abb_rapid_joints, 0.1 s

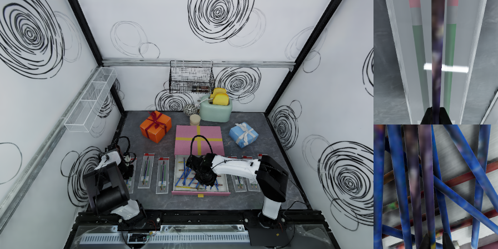R joints 60 108 73 -56 5 87, 183 -23 39, 7 -5 -100, -47 -88 2, 15. L joints 25 89 46 -48 -1 22, 208 413 25, 0 0 -100, 9 -100 0, 6. Camera -117 97 884, 64 -2 -77, -1 -100 2
T_ROB_R: MoveAbsJ [60.5,108.3,73.1,-55.8,4.5,87.4], vmax, fine, tool0;
T_ROB_R: g_MoveTo 14.7;
T_ROB_L: MoveAbsJ [25.2,88.8,46.3,-48.5,-0.6,21.9], vmax, fine, tool0;
T_ROB_L: g_MoveTo 6.0;

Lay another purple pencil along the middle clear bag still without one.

T_ROB_R: g_MoveTo 13.2;
T_ROB_L: g_MoveTo 0.0;
